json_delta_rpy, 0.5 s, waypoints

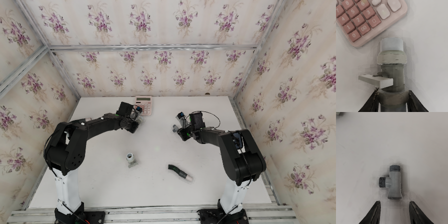R 428 -153 39, 54 40 -74, 58 -81 -2, 42. L 475 133 32, 49 -15 -86, -54 -83 -16, 40. Camera -57 -60 791, 64 -2 -77, -2 -100 1

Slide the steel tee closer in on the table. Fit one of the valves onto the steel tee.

{"right": {"position": {"x": 2.7, "y": 1.1, "z": -13.6}, "rotation": {"roll": 0.9, "pitch": -1.5, "yaw": 0.0}, "grip": 0.46}, "left": {"position": {"x": 1.9, "y": -0.6, "z": 1.8}, "rotation": {"roll": -0.3, "pitch": -0.5, "yaw": 0.3}, "grip": 0.00}}
